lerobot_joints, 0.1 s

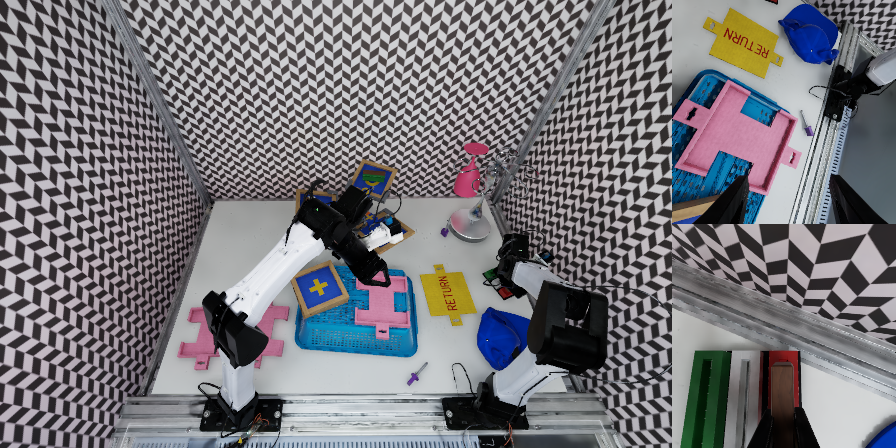R joints -18 97 56 -21 28 42, 335 -494 57, 22 -57 -79, -92 -39 2, 14. L joints -42 108 121 -80 33 14, 246 -38 276, -14 -62 -77, -85 -32 41, 60. Camera -107 58 905, 63 1 -78, -1 -100 -1
{"right_j1.pos": -17.7, "right_j2.pos": 97.4, "right_j3.pos": 55.5, "right_j4.pos": -21.5, "right_j5.pos": 27.7, "right_j6.pos": 42.2, "right_grip.pos": 14, "left_j1.pos": -41.6, "left_j2.pos": 108.4, "left_j3.pos": 121.0, "left_j4.pos": -80.5, "left_j5.pos": 33.4, "left_j6.pos": 13.8, "left_grip.pos": 63}

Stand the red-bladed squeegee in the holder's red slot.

{"right_j1.pos": -19.4, "right_j2.pos": 98.0, "right_j3.pos": 58.7, "right_j4.pos": -26.9, "right_j5.pos": 23.2, "right_j6.pos": 43.0, "right_grip.pos": 0, "left_j1.pos": -41.6, "left_j2.pos": 108.4, "left_j3.pos": 121.0, "left_j4.pos": -80.5, "left_j5.pos": 33.4, "left_j6.pos": 13.8, "left_grip.pos": 64}
